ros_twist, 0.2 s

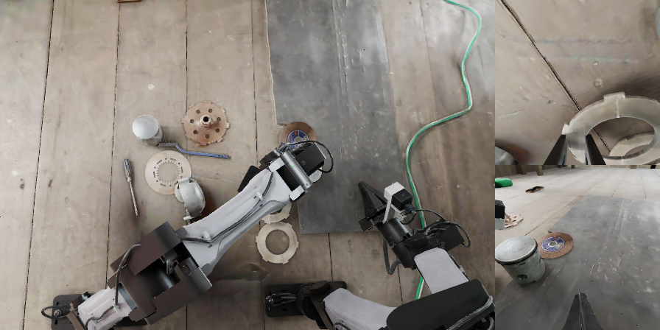R 257 -362 73, 87 40 -29, 42 -91 1, 0. L 246 -116 30, -3 2 -100, -48 -88 -1, 19. Camera 175 9 768, 19 -13 -97, -2 -99 13

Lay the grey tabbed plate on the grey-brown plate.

right_twist: {linear: {x: 0.000, y: 0.000, z: 0.000}, angular: {x: 0.00, y: 0.00, z: 0.00}}
right_gripper: {position: 0.000}
left_twist: {linear: {x: -0.080, y: -0.020, z: 0.005}, angular: {x: -0.06, y: -0.05, z: 0.06}}
left_gripper: {position: 0.006}
